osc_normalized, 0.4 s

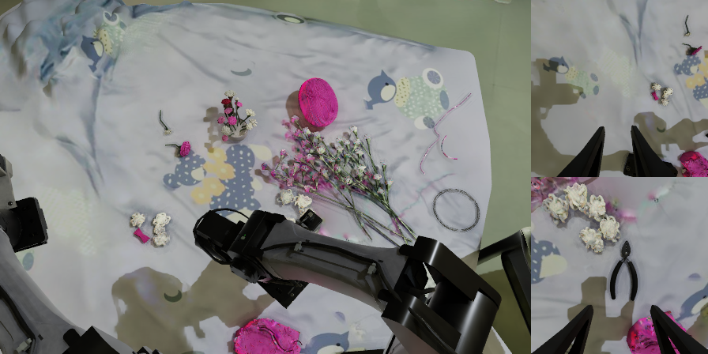R 180 -5 62, 16 -18 -97, -74 -68 0, 78. L 239 383 202, 34 9 -94, 25 -97 0, 36. Camera -27 33 886, 43 -3 -90, -8 -100 0

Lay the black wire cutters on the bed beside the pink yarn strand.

[0.000, 0.001, 0.004, 0.000, -0.001, -0.004, -0.69, 0.000, 0.000, 0.000, 0.000, 0.000, 0.000, 0.20]
